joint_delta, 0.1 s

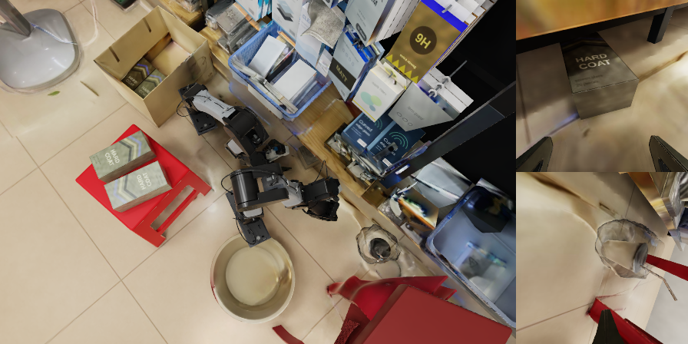R joints -13 88 18 20 27 -63, 272 -370 162, 47 -57 -68, 45 -51 73, 0. L joints -69 153 38 83 -47 -24, 245 -70 50, 89 -28 -36, -30 -95 -1, 91. Camera -43 -405 1304, 12 25 -96, 90 -43 0

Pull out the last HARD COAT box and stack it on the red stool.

L516517526499488505501
